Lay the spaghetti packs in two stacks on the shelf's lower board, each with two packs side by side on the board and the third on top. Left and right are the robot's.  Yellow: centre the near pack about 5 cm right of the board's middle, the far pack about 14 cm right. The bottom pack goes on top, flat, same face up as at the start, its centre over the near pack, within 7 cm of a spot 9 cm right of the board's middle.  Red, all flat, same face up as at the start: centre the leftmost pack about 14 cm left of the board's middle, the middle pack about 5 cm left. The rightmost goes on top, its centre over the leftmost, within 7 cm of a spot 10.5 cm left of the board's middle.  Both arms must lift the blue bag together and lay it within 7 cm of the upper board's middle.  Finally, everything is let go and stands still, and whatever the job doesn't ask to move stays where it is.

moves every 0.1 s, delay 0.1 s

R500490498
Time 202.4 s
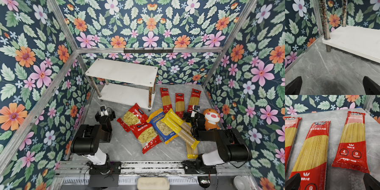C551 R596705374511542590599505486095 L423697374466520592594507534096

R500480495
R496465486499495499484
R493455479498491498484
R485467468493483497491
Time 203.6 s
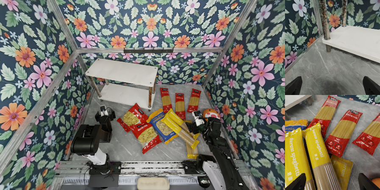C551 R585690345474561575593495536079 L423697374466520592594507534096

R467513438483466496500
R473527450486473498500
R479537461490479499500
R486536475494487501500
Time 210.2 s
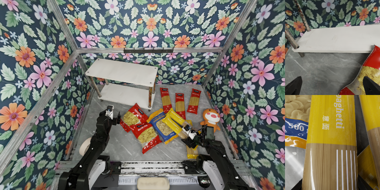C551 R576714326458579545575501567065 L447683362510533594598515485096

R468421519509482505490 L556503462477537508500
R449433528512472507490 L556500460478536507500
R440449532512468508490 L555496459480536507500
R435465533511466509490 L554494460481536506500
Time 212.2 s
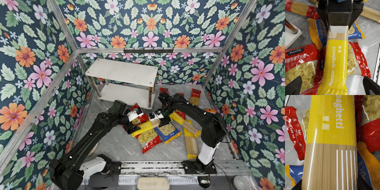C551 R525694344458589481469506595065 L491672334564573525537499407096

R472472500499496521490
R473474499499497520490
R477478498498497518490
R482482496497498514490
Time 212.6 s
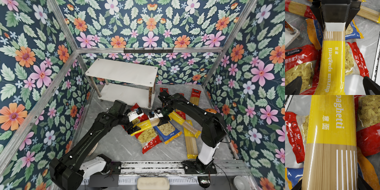C551 R522691345453586482467502595065 L492672334564573523536498407096

R486485494496498512490
R489487494496499509490
R492490494497499507490
R495493496498499505490
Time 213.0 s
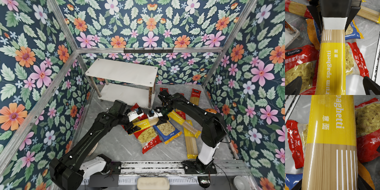C551 R518688344446582480466501594065 L492672334564573523536498407096

R497494497498500503490
R498496498
R500497499
hold
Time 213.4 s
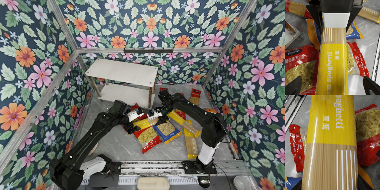C551 R517687344444580478465501594065 L492672334564573523536498407096

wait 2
L504506502
L508512503501501500500
L512522505
L513532507500501500500
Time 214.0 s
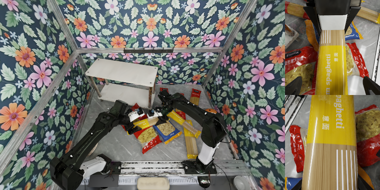C551 R517687344444580478465501594065 L494673334565573522534499406096

L511538507
L509538509
L505531508503498500500
L503525508503498499500
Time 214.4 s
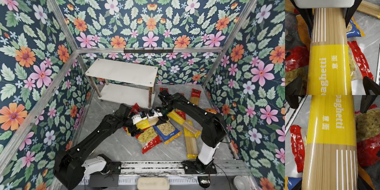C551 R517687343444580478465501594065 L497685334565574518531496405096

L501514508503498499500
L500507507503497500500
L499500505502497500460
L498498504501497500460
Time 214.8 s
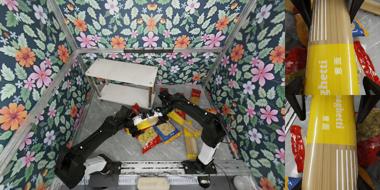C551 R517687343444580478466501594065 L498687335565573520531498405087

L497498503501498501460
R500501502 L498498501500498500460
R500501502 L498498501500498500460
R500501502 L498499501500498500460
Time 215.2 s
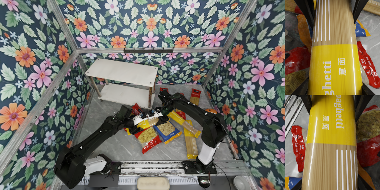C551 R518687343444580478465502594065 L498687335565573521532498405066

R499501502 L498499501
R500501502 L498499501
R500501502 L498499501
R500501502 L498499501
R499501502 L498499501
R499501502 L498499501
R500501502 L498499501
R500501502
R500501502
hold
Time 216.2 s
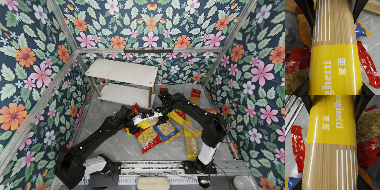C551 R517687343444580478465501594065 L497687335565573521532499405066

R500502501
R501502501
R501502501
R501502501
hold
R500502500
hold
R500502501
R501502501
R501502501
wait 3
R500502500500500500530
R500502500500500500530
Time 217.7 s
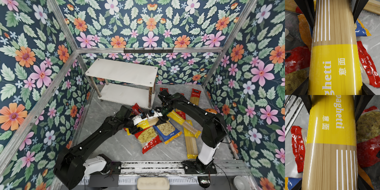C551 R517686343444580478465501594066 L497687335565573522533499406066

R501502500500500500526
R504504494499498498500 L505494503505505499490
R506505492498497497500 L508489506508506497490
R506505491498497497500 L508488506508506497490
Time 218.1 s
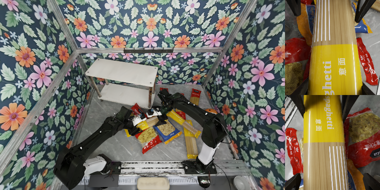C551 R516686345442579481467498595094 L495690334561577520538493408066

R506505493498497498500 L507489506508506497490
R508494496498498498500 L507489506507505497490
R511484499 L506490505505503497490
R522471502500504499484 L506491503503502497490
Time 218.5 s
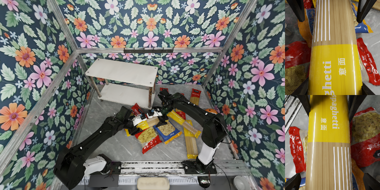C551 R517685344443580479465500594094 L496689335562575521535498406066

R532465504500509500484 L504493502501501497490
R545479501499518501491 L494495501500497498490
R551495498499524501500 L483498500500493499490
R554512496498530501500 L465501498499486500490
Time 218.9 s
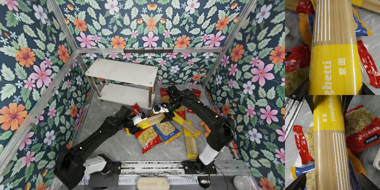C551 R531676345440579490480498598078 L496687336564573523535499406066

R552519500498532502500 L450503496499481500490
R551521507499534502500 L434509495497474501490
R552522510499535502500 L427511496496470501490
R552520511501535502500 L432517505493468501490
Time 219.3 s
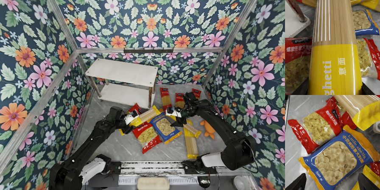C551 R547680342438578506510500600078 L482684339560570539552504415066

R552518511501535502500 L441521513491467501490
R554518511501535501500 L461522533490468500490
R555519511501535501500 L473522551491466501490
R555525510501534501500 L484518569494466501490
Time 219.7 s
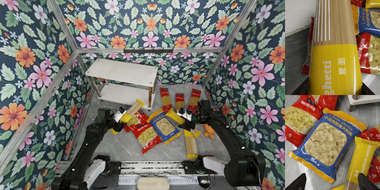C551 R565685343442576529545500589078 L465686346546571553576499435066

R554529509501533500500 L488506581500465502490
R541538509501525499500 L493496589506468502490
R529545510501517499500 L496493592509470502490
R517540511501510498500 L499499589508475502490
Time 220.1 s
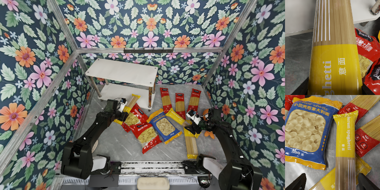C551 R580694342452575545571503571078 L465693367531577555590495456066

R512532512502506498500 L501506584507480502490
R510518514503504497500 L501509571506485502490
R509511512503503497500 L501509560506488503490
R507507509502503497500 L500503544506490503490
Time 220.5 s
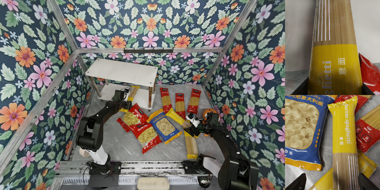C551 R581702343454575548573502568078 L469699394524576560595495468066

R506508507500503498500 L499498534506492503490
R506509505499503498500 L496494521505493503490
R506509504499503498500 L493492513505493503490
R505508502498503499500 L491492508504493504490
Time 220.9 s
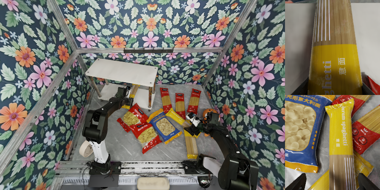C551 R582703345455574549574500568078 L471701400524575561595495469066

R503504502 L491494507504493504490
R502502502 L491494507504493504490
L491494506504493504490
L492494506504493503490
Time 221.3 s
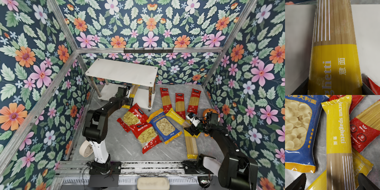C551 R583705345457576549575500566078 L471700401522575562595497470066

L493494505503495503490
L495495504502496502490
L496496502
L498497501
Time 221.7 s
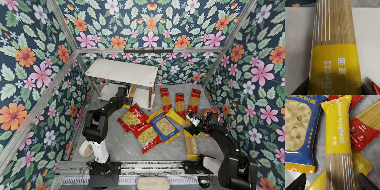C551 R583705345457576549575500566078 L469700402518574565597499474066

L500497500
L501498500
L501498500
L501498500
L500498500
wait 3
R504505502500499500500 L501504502
R509511504500498500500 L502509505
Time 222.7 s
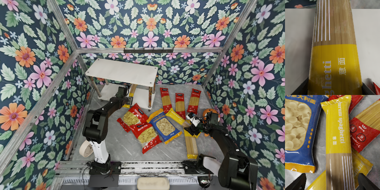C551 R583705345457576549575501566078 L469699402517574565597500475066

R511517506 L503515509
R510519508503496500500 L504522512
R504520507505496500500 L504527513
R500522504505496500500 L504528510
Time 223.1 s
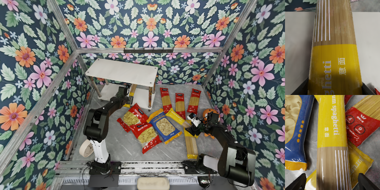C551 R588712346457578546576503565078 L470701405518573566597500475066

R497520503505496500500 L503521506
R498517505505497500500 L503513504
R498508506506497500500 L503507504
R498505503504498500500 L502507503
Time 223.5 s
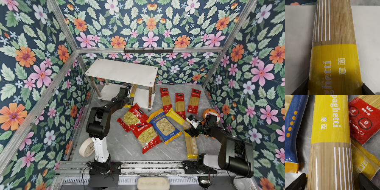C551 R587717347456577547575501566078 L470705406518574565597499474066

R498504499501499500460 L501509501499500500516
R498502498500499501460 L500509499499500500516
R499503497499499500460 L499507498499500500515
R499503497499499500460 L497518488493500502500
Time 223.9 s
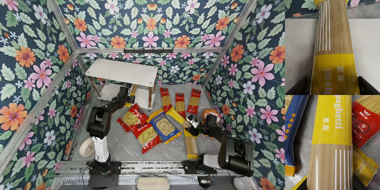C551 R587717348456575549574500567055 L472701411519567571597500474079

R498503497499499500460 L495529480488500503500
R498503497499499500460 L494530479487500503500
R498503497 L495529479487500503500
R499503497 L495526482488500503500
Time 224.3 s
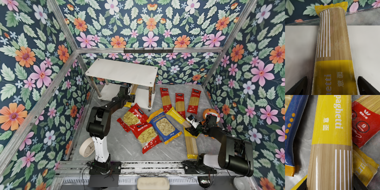C551 R587717348456575549574500567055 L472702411519568571597500474079

R499503497 L496520486491500502500
R499503497 L497513491494500502500
R498503497 L498509494496500501500
R499503497 L499505498
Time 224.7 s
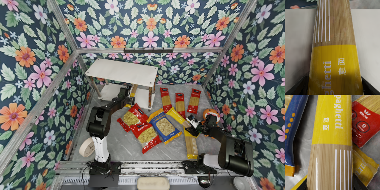C551 R587717348456575549574500567055 L471705407518573566597499474079

R499503497 L499504499
R499503497 L499504499
R499503497 L499504499
R499502497 L499504499
R499502497 L499504499
R499503497 L499504499
R499503497 L499504499
R499503497 L499503499
R499502497 L499503499
R499502497 L499503499
R499502497 L500503499
R499502497 L500503499
R500503497 L500503499
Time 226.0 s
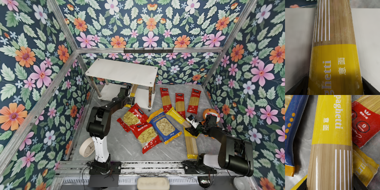C551 R587717348456575549574500567055 L471705407518573566597499474079

R500502497 L499503499
R499502497 L499503499
R499502497 L500503499
R499503497 L500503499
R499492497 L499493496
R499481497 L498484494
R499460497 L496473485
R499440499 L494462477
R484423503505492501490 L490452462
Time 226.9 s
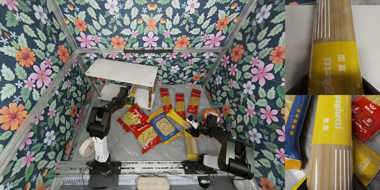C551 R587716344457579543575504567055 L470705405517576563597500474079

R469412507510484501490 L488442455506500499500
R448428499510475502490 L487428453509500498500
R434448489507469503490 L487420454511500497500
R429464483505466504490 L487425450511501497500
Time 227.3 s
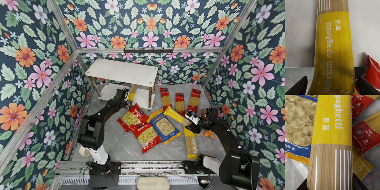C551 R578699343453580536563502578055 L466696389516579559597500474079

R429467485506466504490 L485436443509501498500
R430463498509467504490 L496452440507509498515
R429462508510468505490 L508463442506517498515
R428462519510468506490 L524473450506526498508
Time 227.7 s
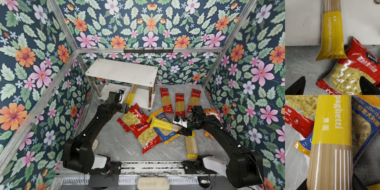C551 R557697333445583511529507595055 L462680371518577562596499472089

R427463524509468507490 L534478456506531498500
R428463527509469508490 L542480459506535497500
R428463525508469509490 L545479460507537497500
R437464520507472510490 L544477459508538496500
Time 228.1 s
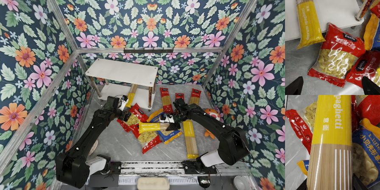C551 R534694339446584490491507599055 L471679355536579550583497445092

R445465514505475510490 L544477458509538495500
R459467507504481510490 L542476460509537494500
R468468502502486510490 L540476461509535494500
R478469498502491510490 L535477467509531494500
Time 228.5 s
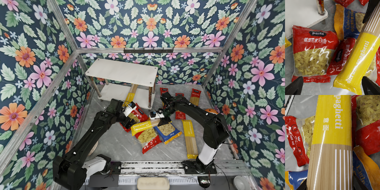C551 R523693344449584481472505596054 L481678344550579536563495423092

R483470497501495510490 L531475472510527493500
R485470497501497510490 L524473481510521493500
R484470498501498511490 L520472487510516492500
R484470500502498511490 L515473494510511492500
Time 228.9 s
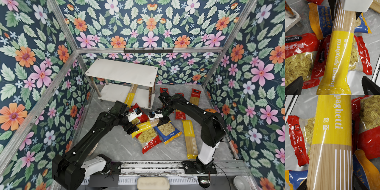C551 R522693343451584478468506594054 L488679335557579522544493410092

R483470500502498511490 L512475498510508493500
R484473499502498511490 L510475501510506493500
R488478497500499510490 L510475502510505493500
R492485495499499508490 L510475502510504493500
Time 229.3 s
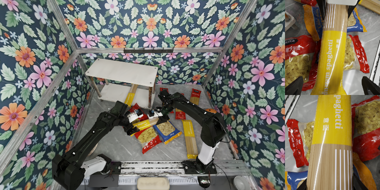C551 R519688344448583479466502594054 L489678333558579520540494408092

R495487496499499506490 L510475502509504492500
R496489498500500504490 L508477503509503493500
R498491499501500503490 L506481504508502494500
R499493500 L504488504505501496500
